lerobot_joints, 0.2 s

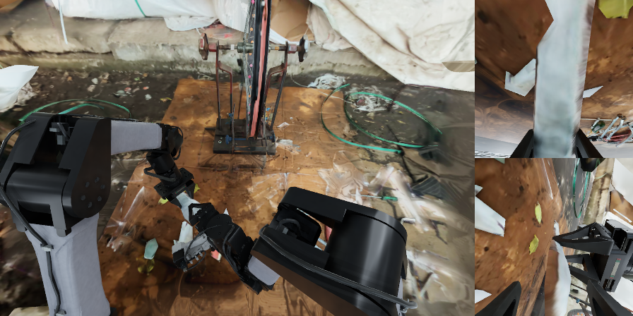R joints 56 123 38 61 10 -87, 277 119 153, 64 65 -42, 29 31 91, 71. L joints -6 127 83 -59 16 -50, 335 170 127, -25 -23 -94, 71 -70 -2, 39. Camera 52 5 711, 61 0 -79, 1 -100 0
{"right_j1.pos": 56.1, "right_j2.pos": 123.3, "right_j3.pos": 37.8, "right_j4.pos": 61.4, "right_j5.pos": 9.7, "right_j6.pos": -86.9, "right_grip.pos": 77, "left_j1.pos": -6.3, "left_j2.pos": 126.7, "left_j3.pos": 83.2, "left_j4.pos": -59.1, "left_j5.pos": 15.8, "left_j6.pos": -50.1, "left_grip.pos": 43}

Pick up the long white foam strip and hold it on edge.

{"right_j1.pos": 55.6, "right_j2.pos": 123.5, "right_j3.pos": 37.9, "right_j4.pos": 61.2, "right_j5.pos": 9.9, "right_j6.pos": -87.0, "right_grip.pos": 76, "left_j1.pos": -6.3, "left_j2.pos": 126.4, "left_j3.pos": 83.2, "left_j4.pos": -59.1, "left_j5.pos": 15.7, "left_j6.pos": -50.0, "left_grip.pos": 35}
